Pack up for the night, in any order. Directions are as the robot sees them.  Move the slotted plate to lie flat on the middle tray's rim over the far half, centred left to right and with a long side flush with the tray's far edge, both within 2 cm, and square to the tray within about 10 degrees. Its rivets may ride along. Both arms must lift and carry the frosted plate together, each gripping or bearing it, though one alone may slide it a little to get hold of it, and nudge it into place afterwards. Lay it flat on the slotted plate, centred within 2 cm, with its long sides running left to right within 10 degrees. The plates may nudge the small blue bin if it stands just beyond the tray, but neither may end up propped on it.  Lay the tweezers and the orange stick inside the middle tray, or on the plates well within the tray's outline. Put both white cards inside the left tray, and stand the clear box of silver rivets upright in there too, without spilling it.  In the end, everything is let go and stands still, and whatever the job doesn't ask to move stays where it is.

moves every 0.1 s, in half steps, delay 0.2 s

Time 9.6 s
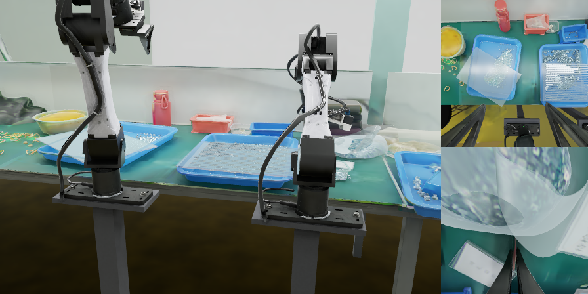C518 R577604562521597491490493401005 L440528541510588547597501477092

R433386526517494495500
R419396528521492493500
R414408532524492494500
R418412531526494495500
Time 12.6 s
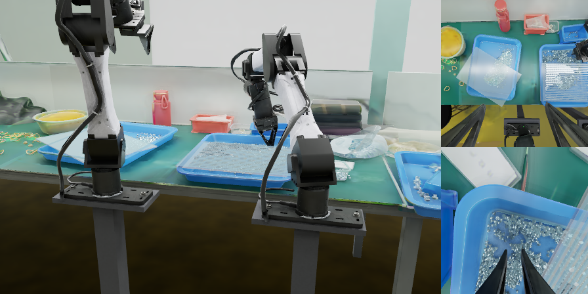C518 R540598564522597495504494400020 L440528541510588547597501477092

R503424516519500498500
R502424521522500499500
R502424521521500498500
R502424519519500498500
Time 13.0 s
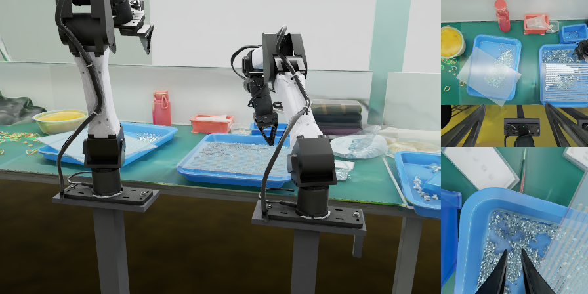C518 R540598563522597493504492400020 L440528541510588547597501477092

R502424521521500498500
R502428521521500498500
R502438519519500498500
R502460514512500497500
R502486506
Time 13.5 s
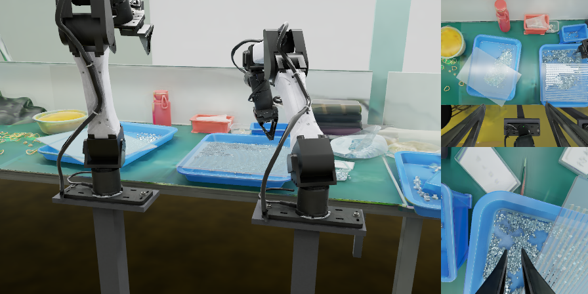C518 R540589566522598501504500400020 L440528541510588547597501477092

R502504499
R500510496
R498510496
R498510496
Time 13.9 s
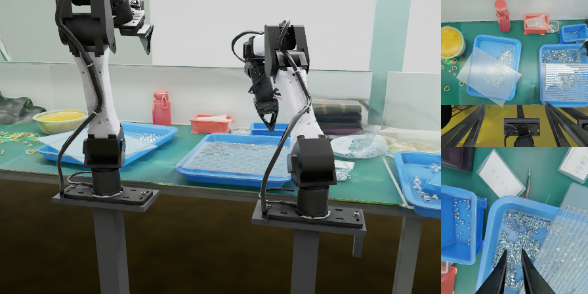C518 R540587567523597504504503400020 L440528541510588547597501477092

R500510496
R501508497
R501508497
R501508497
R501508497
R501508497
R510504498498494501500
R517500499498490501500
R539498501497474499514
R557492511502462499514
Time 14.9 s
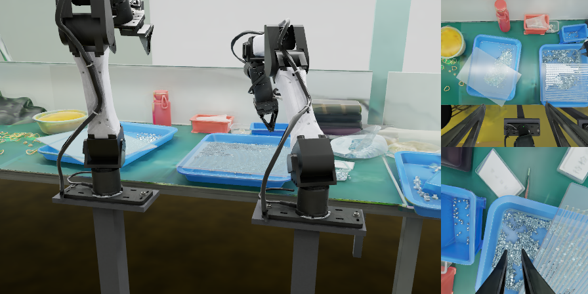C518 R540589566523597502507501400023 L440528541510588547597501477092

R575486513503454497517
R581472517505448496510
R578470519507444495515
R575476518504442494510
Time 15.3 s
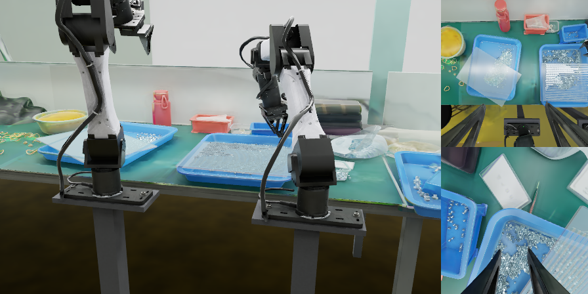C518 R551591569523597508526501403046 L440528541510588547597501477092

R574484516502442490515
R569488514502444490510
R549486507501456493505
R537488506501462493510
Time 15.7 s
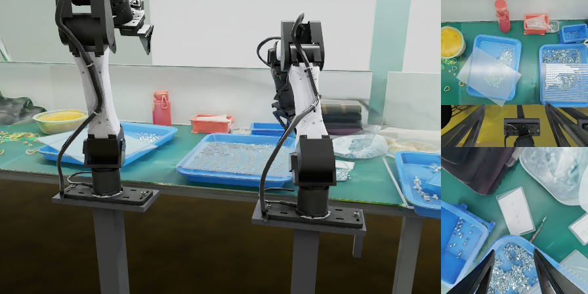C518 R562593572525596514549500413063 L440528541510588547597501477092

R532490508504466494510
R531492506504470494505
R530490504503476497500
R528486503505480496500
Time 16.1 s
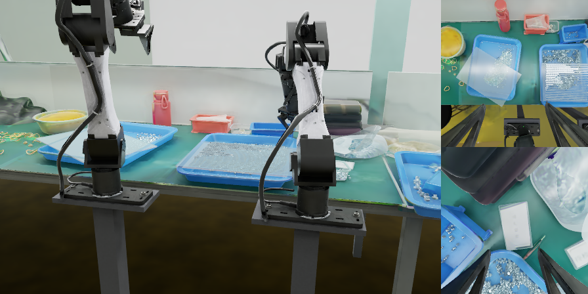C518 R565595573525595517560498420072 L440528541510588547597501477092

R521486508506484498500
R518486507504486498500
R520486511506490499500
R521490513506490499500
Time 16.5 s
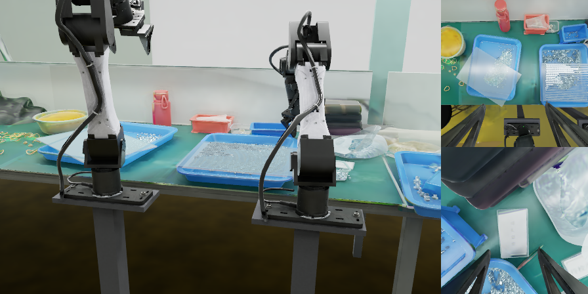C518 R568597574526595519567496426073 L440528541510588547597501477092

R517492510504492500500
R513494505503494501500
R511494504
R511492504
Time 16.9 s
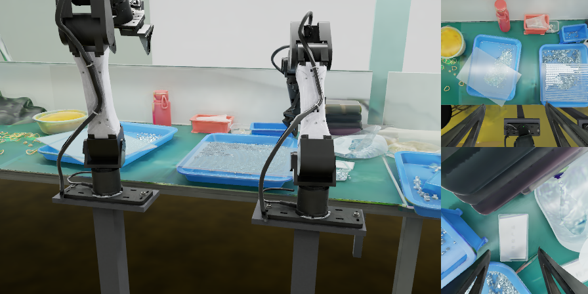C518 R569596575526594521569496428073 L440528541510588547597501477092

R511494504
R511494504
R508494503
R503494501
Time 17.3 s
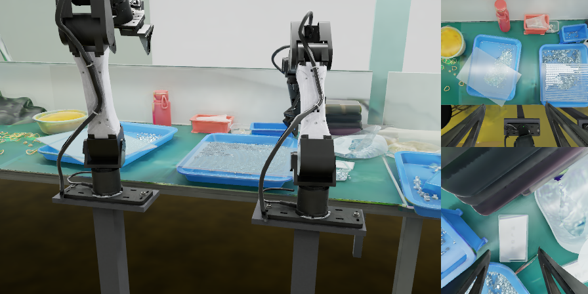C518 R570596575526594521569497428073 L440528541510588547597501477092

R496494502
R496494502
R498494501
R498494501
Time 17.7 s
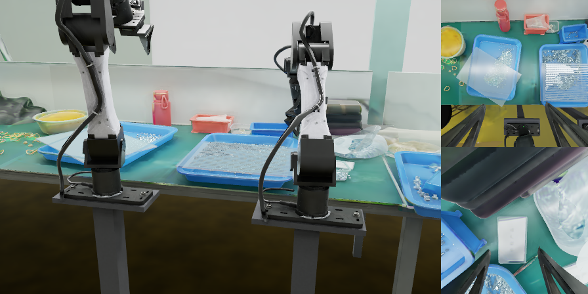C518 R571596575525594522570498428073 L440528541510588547597501477092

R500494500
R500494500
R500494500
R500496500
R500496500
R500496500
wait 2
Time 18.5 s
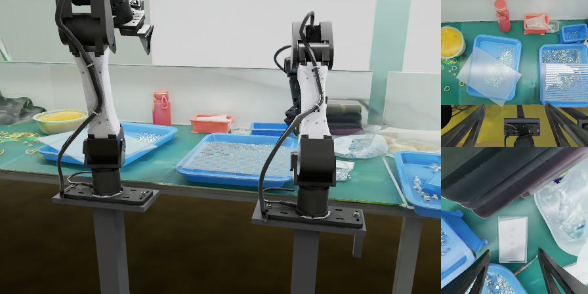C518 R571596575525594522570498428073 L440528541510588547597501477092

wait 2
R499510494
R500520489
R497532488
R499536492
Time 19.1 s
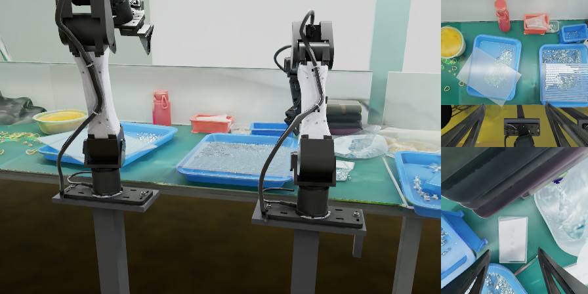C518 R571597575525594523570499428073 L440528541510588547597501477092

R498530494
R498528496
R497528499
R497530497
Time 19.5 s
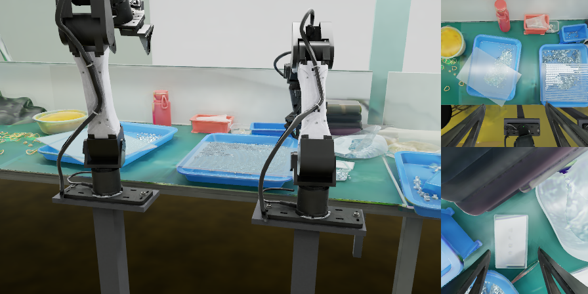C518 R570601574525594524570499428073 L440528541510588547597501477092

R498530496
R497534499
R498536501
R497538503494502501500
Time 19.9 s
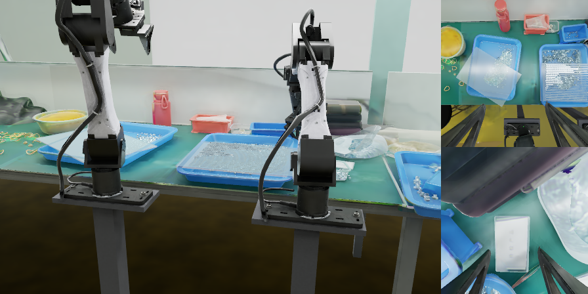C518 R571601575525593525570500428073 L440528541510588547597501477092

R498538505494502501500
R498538505
R498536505494502501494
R498536505494502501494
R498536505494502501488
R498532501494502501488
R498526496494500501488
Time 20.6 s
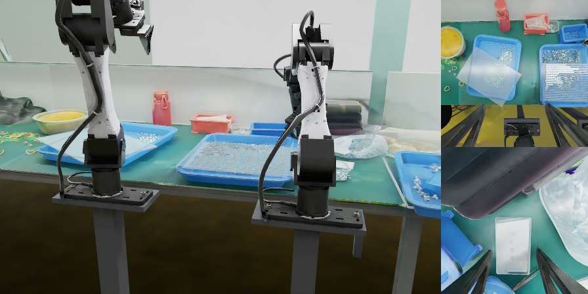C518 R571603576526593525569500428060 L440528541510588547597501477092

R499522492494500501491
R495520493496500502494
R495520493
R497520493
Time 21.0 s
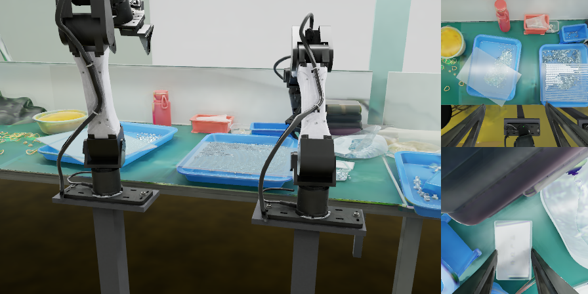C518 R571603576526593524569499428049 L440528541510588547597501477092

R497520493
R497520493
R497518493
R497518493
R497520493
R497520493
R497518493
R497518493
R497520493
R497520493
R497520493
R497518493
R497518493
R497520493
R497520493
R497520493496500502526
R497518493496500502526
R499520487494498501514
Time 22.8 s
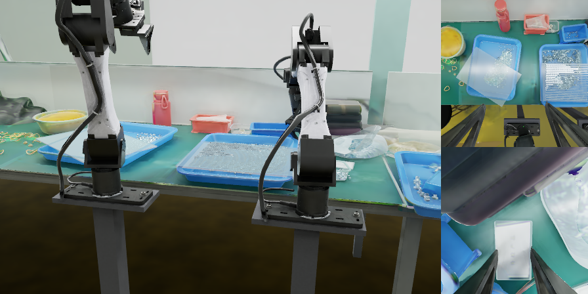C518 R571603577526593525569501428060 L440528541510588547597501477092

R506522482491500499500
R506520482491500499500
R506520484491500499500
R507506491494500501500
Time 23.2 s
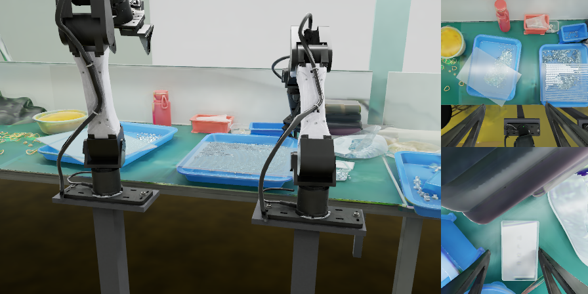C518 R570603578525593527570502428074 L440528541510588547597501477092

R507494497493500499500
R507472497494500501500
R507450497
R507438495
R504430494506500498500
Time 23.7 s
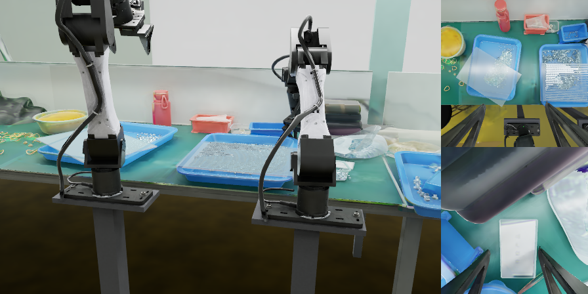C518 R570603576525595520569497428074 L440528541510588547597501477092

R504434498508498499500
R504436500508498499500
R503436503510498498500
R502438506510496498500
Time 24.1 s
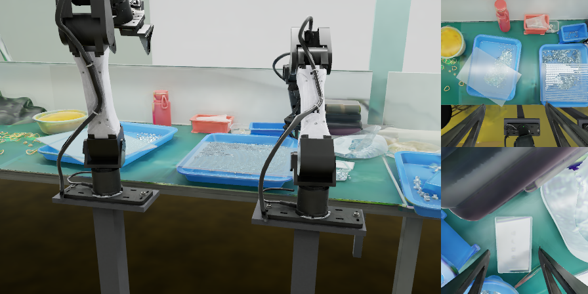C518 R570602575525595519568496427074 L440528541510588547597501477092

R501438506510496498500
R501436506510496498500
R501440508512496497500
R499446513513498499500
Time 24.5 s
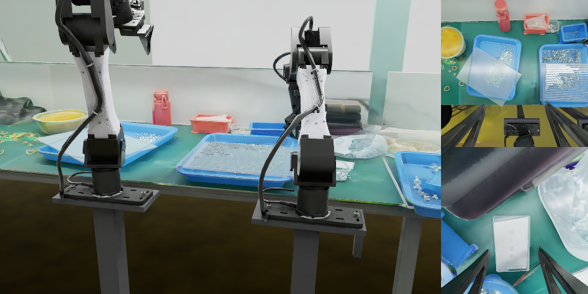C518 R570601574525595517568495427074 L440528541510588547597501477092

R501460513510498498500
R500478511508500499500
R501492506
R501496506
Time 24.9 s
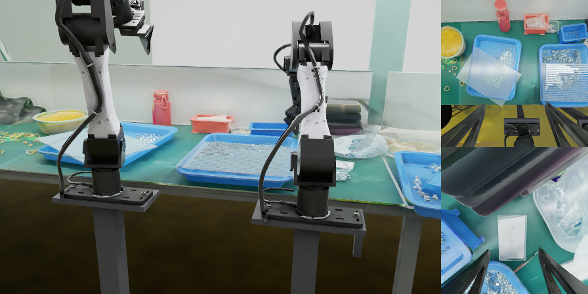C518 R570595575525595521570497428074 L440528541510588547597501477092

hold
hold
hold
hold
hold
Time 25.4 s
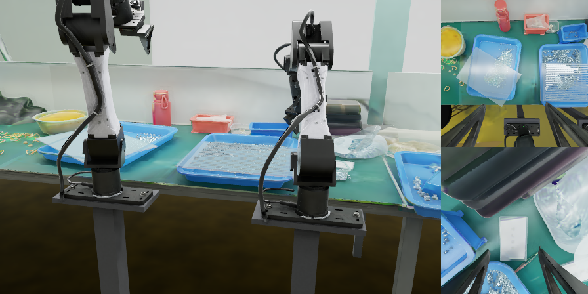C518 R570595576525594522570498428074 L440528541510588547597501477092

hold
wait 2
R499512492
R499524487
R499540483
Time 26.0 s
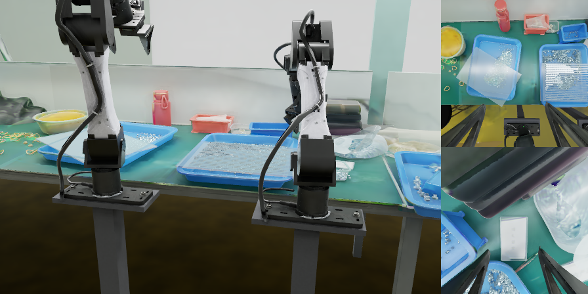C518 R570595576525594524570500428074 L440528541510588547597501477092

R500548485
R498542486494500501500
R500540489494500501500
R499540492
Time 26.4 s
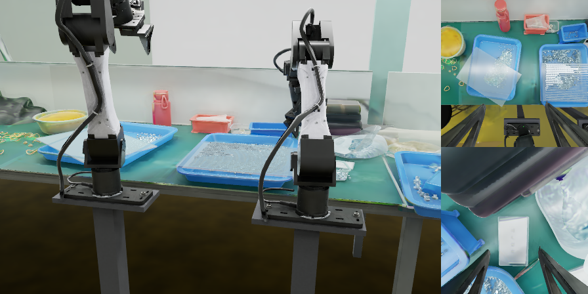C518 R570599575525593525570500428074 L440528541510588547597501477092

R498542490494500501500
R499544487492500501500
R500546489492500501500
R500548496492500501500
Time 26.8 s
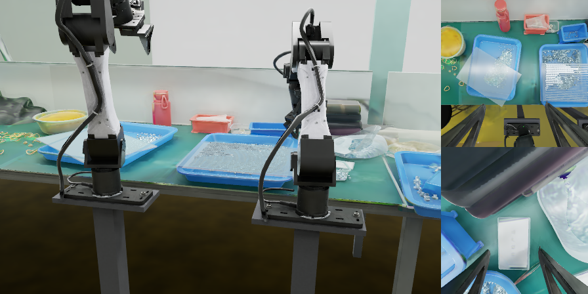C518 R570600576526593526570501428074 L440528541510588547597501477092

R498550496489500500500
R498550494489500500500
R500550496489500500500
R501548497489502500494
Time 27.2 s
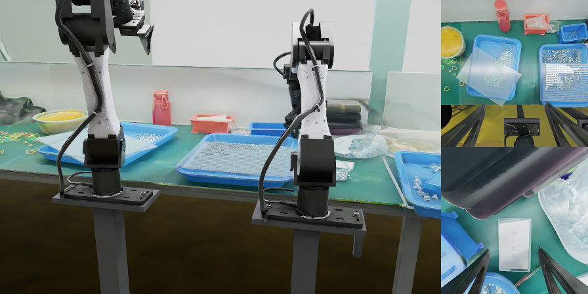C518 R570600576526593527570501428074 L440528541510588547597501477092

R501546497489502500494
R501544497489502500488
R502542495490502502488
R501536493492502501488
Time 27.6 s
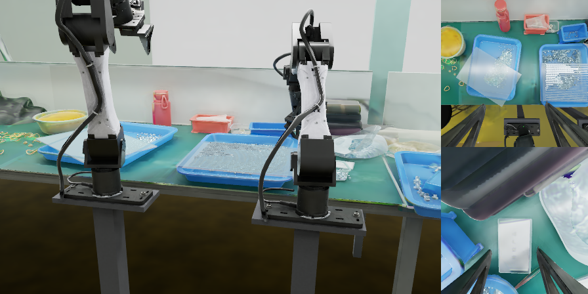C518 R571602576526593525569501428062 L440528541510588547597501477092

R499526494494500501489
R499524492494500501493
R497522493
R497520493
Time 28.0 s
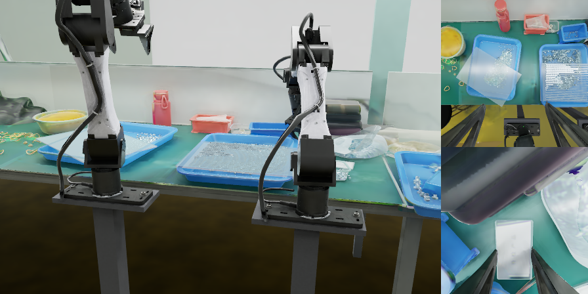C518 R571603576526593524569499427049 L440528541510588547597501477092

R497520493
R497520493
R497520493
R497518493
R497518493
R497518493
R497518493
R495518493
R495518493
R497518493
R498518494
R497518493
R497518493
R497518493
R497518493
R497520493496498502526
R495518493496498502526
R499520487494498501513
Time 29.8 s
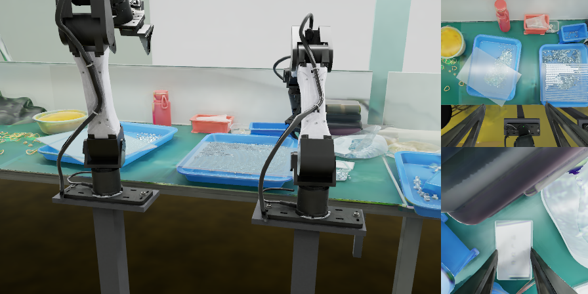C518 R570603577526593525569501428061 L440528541510588547597501477092

R507520482491502499500
R508520483491502499500
R508520483491502499500
R509508490493502499500
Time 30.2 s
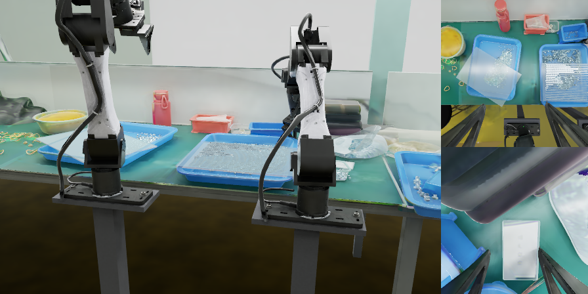C518 R569603578525593527570502428073 L440528541510588547597501477092

R509494496494502501500
R509472496
R509450496
R508438494
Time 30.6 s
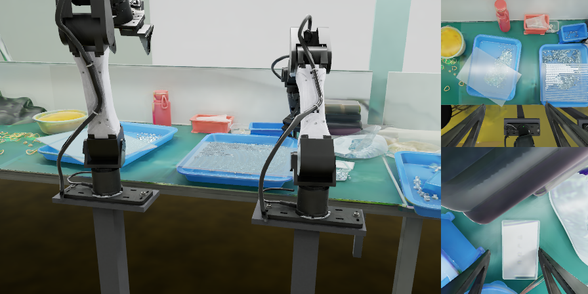C518 R569603578525594522570499428074 L440528541510588547597501477092

R507432495506500499500
R504436500508498499500
R503438503510498498500
R501438506512498497500
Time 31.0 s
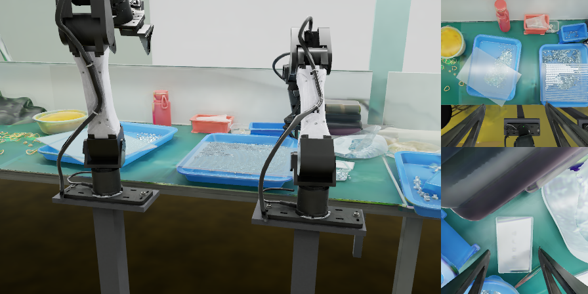C518 R570602575525595518569496427074 L440528541510588547597501477092

R501438506512498497500
R501438506512498497500
R501438506512498497500
R501440506512498497500
R499448509512498497500
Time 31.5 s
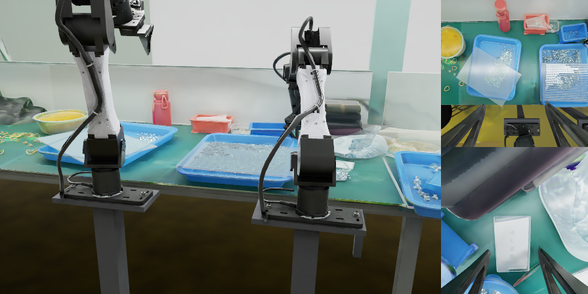C518 R570601574525595517569495427074 L440528541510588547597501477092

R499462509508498499500
R500482504
hold
hold
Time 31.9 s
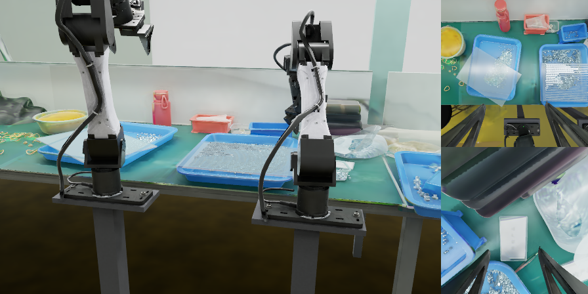C518 R570594575525594522569498428074 L440528541510588547597501477092

hold
R501512497
R501522491
R502538488
R502540490
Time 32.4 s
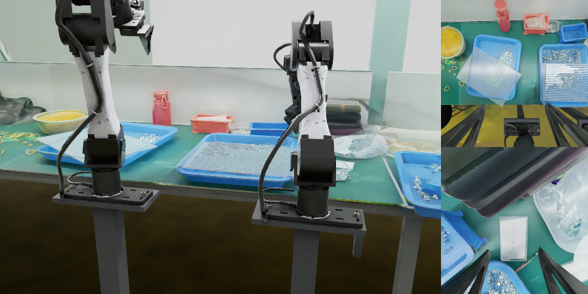C518 R570597575525594522569498428074 L440528541510588547597501477092

R503530497
R504526498
R504528498
R503532497
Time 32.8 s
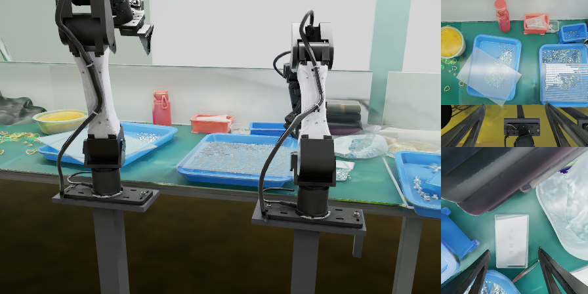C518 R570601575525594523570499428074 L440528541510588547597501477092

R505532496
R504532498
R504536500
R505538502
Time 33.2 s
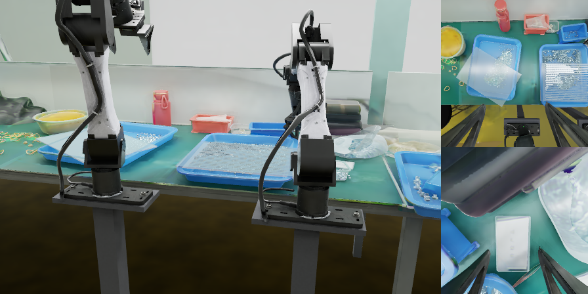C518 R570601575526594524570499428074 L440528541510588547597501477092

R506538504
R506538504
R506538504496500500494
R504536505496502502494
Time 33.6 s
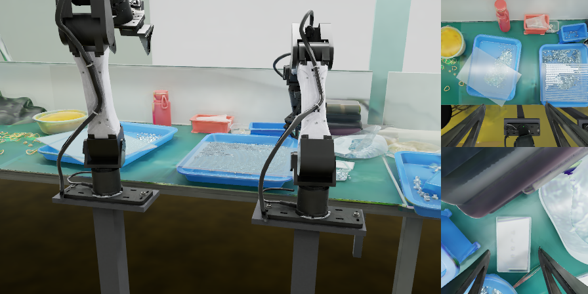C518 R570602575526594524570500428073 L440528541510588547597501477092

R506536504496502502488
R505536502494502502488
R505536502494500501488
R504530500496500502489
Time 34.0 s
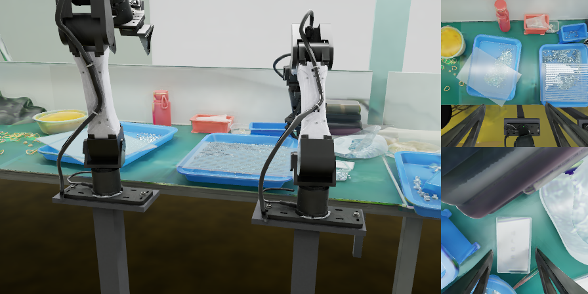C518 R571603576526594524570500428057 L440528541510588547597501477092

R501524497496500502493
R498522496
R498522494
R498520494
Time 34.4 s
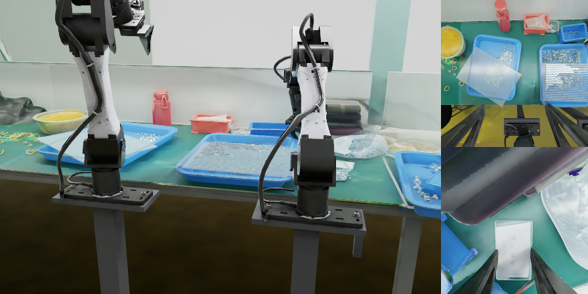C518 R571603576526593524570499428048 L440528541510588547597501477092

R498520494
R498520494
R498520494
R498520494
R498520494
R498520494
R498520494
R498520494
R498520494
R498520494
R498520494
R498520494
R498520494
R498520494
R498520494496500502527
R498520494496500502527
R502522488494500501513
R507522482490502498500
